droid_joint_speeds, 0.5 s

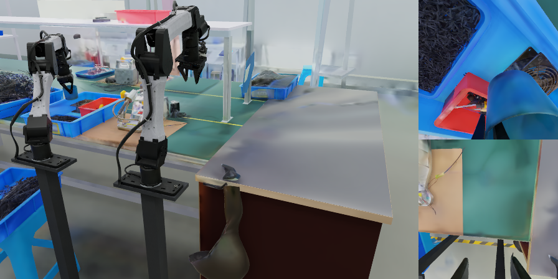R joints 0 99 113 -88 -7 2, 355 -210 266, 29 12 -95, 0 -99 -13, 39. L joints 33 136 139 -84 7 -99, 422 476 134, 19 -1 -98, 74 66 13, 7. Camera -773 -751 556, 85 35 -40, 38 -92 0

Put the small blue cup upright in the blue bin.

[0.00, 0.00, 0.00, 0.00, 0.00, 0.00, 0.57, 0.00, 0.01, 0.00, 0.00, 0.00, 0.01, 0.96]
